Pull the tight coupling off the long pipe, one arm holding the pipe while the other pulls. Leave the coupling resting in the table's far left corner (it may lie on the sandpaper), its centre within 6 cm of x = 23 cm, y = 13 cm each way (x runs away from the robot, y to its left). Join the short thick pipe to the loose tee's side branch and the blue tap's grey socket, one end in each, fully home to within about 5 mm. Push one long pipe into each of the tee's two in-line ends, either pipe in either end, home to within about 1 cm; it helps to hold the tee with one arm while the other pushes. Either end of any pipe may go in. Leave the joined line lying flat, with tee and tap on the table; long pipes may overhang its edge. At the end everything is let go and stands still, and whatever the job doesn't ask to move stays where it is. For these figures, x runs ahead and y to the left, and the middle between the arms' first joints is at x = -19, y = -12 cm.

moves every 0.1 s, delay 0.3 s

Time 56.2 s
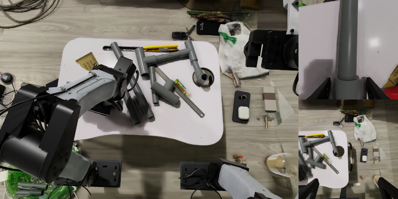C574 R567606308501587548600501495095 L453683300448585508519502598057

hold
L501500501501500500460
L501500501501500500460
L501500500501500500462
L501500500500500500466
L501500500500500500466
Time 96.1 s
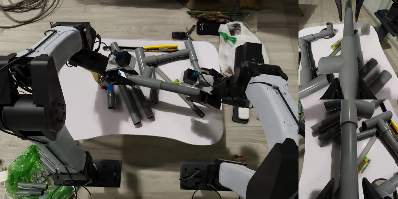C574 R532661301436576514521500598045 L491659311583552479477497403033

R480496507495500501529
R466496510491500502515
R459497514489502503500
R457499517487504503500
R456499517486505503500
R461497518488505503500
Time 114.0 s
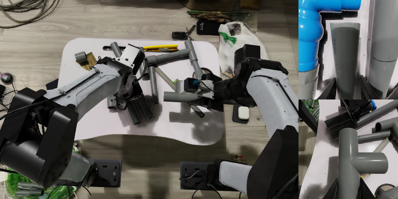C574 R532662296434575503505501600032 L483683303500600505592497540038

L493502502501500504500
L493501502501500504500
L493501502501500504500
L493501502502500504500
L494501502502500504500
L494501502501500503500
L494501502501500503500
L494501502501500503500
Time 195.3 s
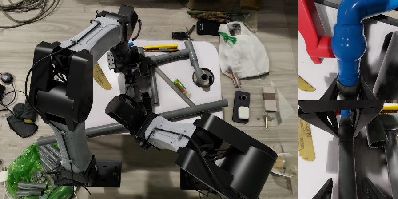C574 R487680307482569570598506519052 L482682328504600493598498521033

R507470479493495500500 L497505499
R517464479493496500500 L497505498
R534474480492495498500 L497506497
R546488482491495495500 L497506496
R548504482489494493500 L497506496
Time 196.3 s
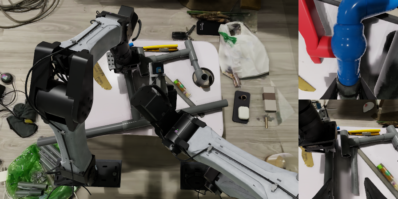C574 R505656306483565574599511514052 L482682327504600492598498521032

R494522481489490497500 L496504498
R494521482490491498500 L496504499
R493520483490491499500 L496504499
R493519483491491499500 L497504498
R493519483491492499500 L497504498
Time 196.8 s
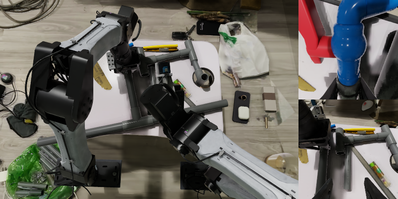C574 R509656305483567573598508516052 L482682327504600492598498521032

R494519484491492499500 L496504498
R493518484491492499500 L496504499
R493518484491492499500 L496504499
R493518484491492499500 L496504499
R493518484491492499500 L496504498
R493518484491492499500 L497504498
R494517485492493500500 L498504498
R495513489493494500500 L498504498
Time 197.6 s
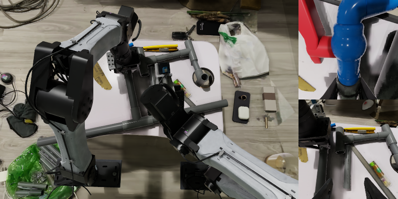C574 R509657305483567572598508517052 L482682327504600492598498521032

R495508493495496500500 L497504498
R495504495497497501500 L497504498
R495503496498498501500 L497504498
R495502497 L498504498
R496502498 L498504498
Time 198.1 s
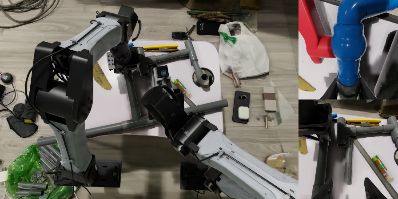C574 R509660302481572567598507520052 L482682327504600492598498521032

R496503498 L498504498
R496502498 L498504498
R496502498 L498504498
R496502498 L498504498
R496502498 L499504498
R495502497 L499503500
R496502498
R497502498
R497502498
R497501499
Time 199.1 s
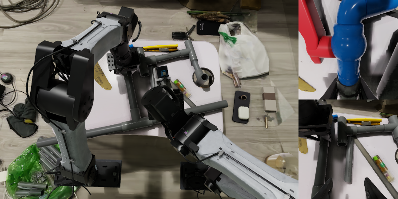C574 R508661302480572566598508521052 L482683326503599490598499520032

R497501499 L499501501500500500520
R497501499 L500501501500500500520
R497501499 L500501501500500500518
R497501499 L500499502
R498500499 L500497503
R498500499 L500497503
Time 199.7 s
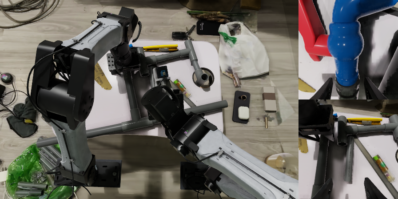C574 R508661302480572566597508521052 L482683326503599489598499519051

L500484503
L500470504
L498453507
L496439509503499500500
L489433512503499500500
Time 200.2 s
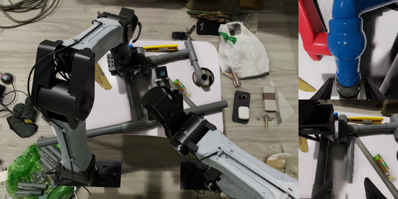C574 R508661301480573565597508521052 L481683326503599488598500519051

L482431513503498500500
L479438511
L479449507
L484464501
L489476498
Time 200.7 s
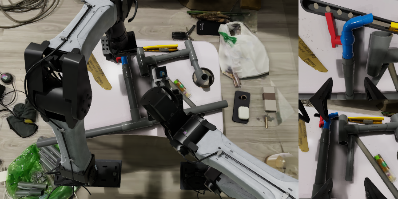C574 R508661301479573565597508522052 L479664333503599491598498519051

L494489496497500501500
L496496496
L497497498
L498496501
L498496502
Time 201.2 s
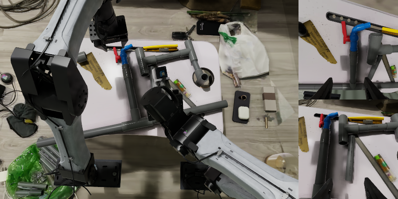C574 R508661301479573565597508522052 L475653335503599490598499519051

L499496503
L499496504
L499496504
L499496504
L499496503
L499496503
L499496504
L499496503
L499496504
L499496504
L499496503
L499496504
L499496504
L499496503
L499496504
L499496504
L499496504
L499496504
L499496504
L499497503
L499498502
L499498501
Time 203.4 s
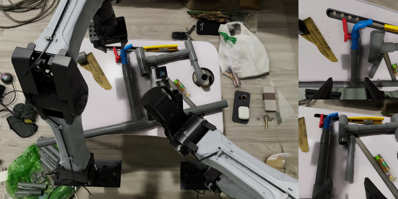C574 R508661301479573565597508522052 L475653334503599489598499519051

L499498501
L499498501
hold
hold
hold
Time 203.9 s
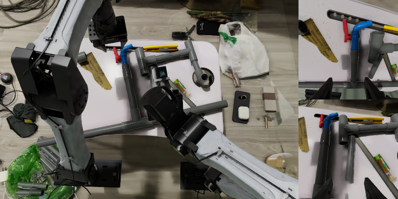C574 R508661301479573565597508522052 L474652335503599489598499519051

hold
hold
hold
hold
hold
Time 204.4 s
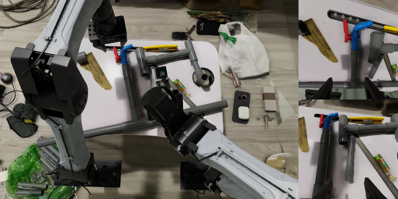C574 R508661301479573565597508522052 L474652335503599489598499519051

hold
hold
hold
hold
hold
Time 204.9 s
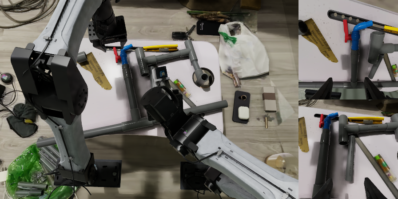C574 R508661301479573565597508522052 L474652335503599489598499519051

done
